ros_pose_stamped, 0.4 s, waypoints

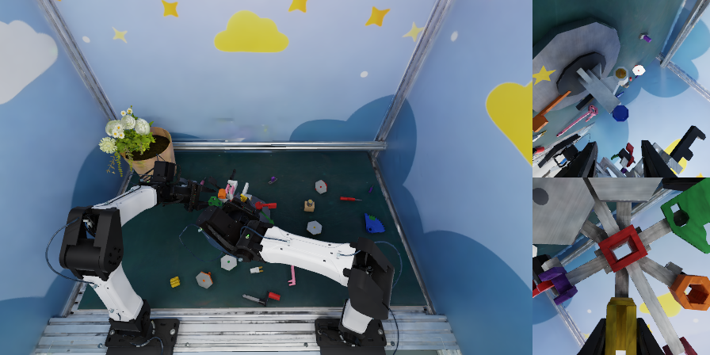R 306 14 270, 95 -4 -32, 21 83 52, 22. L 398 134 144, 25 -84 -49, 71 -18 68, 41. Camera -122 -54 889, 63 0 -77, 0 -100 0
right_pose: {position: {x: 0.3059, y: 0.0144, z: 0.2696}, orientation: {x: 0.249, y: 0.773, z: 0.154, w: 0.562}}
right_gripper: {position: 0.0222}
left_pose: {position: {x: 0.3978, y: 0.1341, z: 0.1441}, orientation: {x: 0.763, y: 0.402, z: -0.099, w: 0.496}}
left_gripper: {position: 0.0407}

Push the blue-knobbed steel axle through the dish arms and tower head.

right_pose: {position: {x: 0.3064, y: 0.0156, z: 0.2634}, orientation: {x: 0.248, y: 0.778, z: 0.147, w: 0.558}}
right_gripper: {position: 0.0000}
left_pose: {position: {x: 0.3987, y: 0.1193, z: 0.1408}, orientation: {x: 0.755, y: 0.397, z: -0.115, w: 0.510}}
left_gripper: {position: 0.0400}
